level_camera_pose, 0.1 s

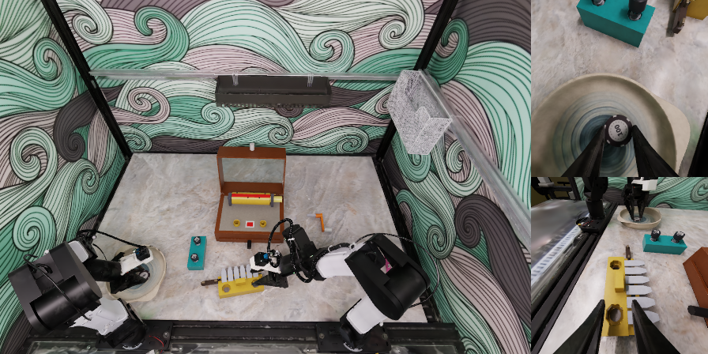R -24 835 323, -87 48 -15, -17 0 99, 34. L -386 869 342, 49 84 24, 45 0 -89, 38. Camera 900, 1 75 66, 100 -1 0
R494709331413548485483500599034 L404717336549584524545500411038

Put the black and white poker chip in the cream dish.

R494709331413548486483500599034 L403719336549584524545500411053
